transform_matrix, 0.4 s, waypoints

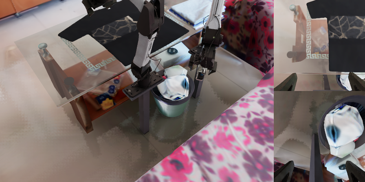R -97 -77 419, 13 -3 -99, 81 58 9, 92. L 274 272 747, 47 -1 -88, 1 -100 2, 92. Camera -642 733 1339, 53 -38 -76, -61 -79 -3
right matrix: -0.573 0.809 0.133 -0.097 0.814 0.581 -0.029 -0.077 -0.101 0.091 -0.991 0.419; gripper: 0.092
left matrix: 0.884 0.009 0.468 0.274 0.015 -1.000 -0.010 0.272 0.468 0.016 -0.884 0.747; gripper: 0.092

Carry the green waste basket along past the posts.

right matrix: -0.573 0.802 0.169 -0.069 0.804 0.590 -0.075 -0.097 -0.160 0.093 -0.983 0.266; gripper: 0.034
left matrix: 0.884 0.009 0.468 0.274 0.015 -1.000 -0.010 0.272 0.468 0.016 -0.884 0.748
